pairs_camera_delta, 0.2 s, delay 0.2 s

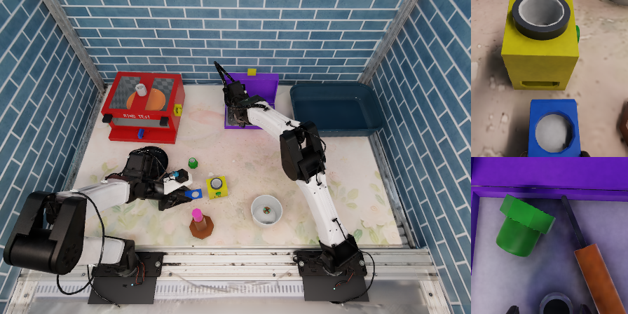R 21 -159 1029, -3 -5 100, 100 -3 2, 37. L -159 127 845, 77 22 60, 21 80 -56, 31. Camera 833, 1 -51 -86

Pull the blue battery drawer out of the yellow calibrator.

R: position x=+0 y=-1 z=-1 rotation rx=+0.2 ry=-0.2 rz=+0.1 grip=-1 | L: position x=+0 y=+2 z=+20 rotation rx=+3.9 ry=-0.6 rz=+0.2 grip=-31
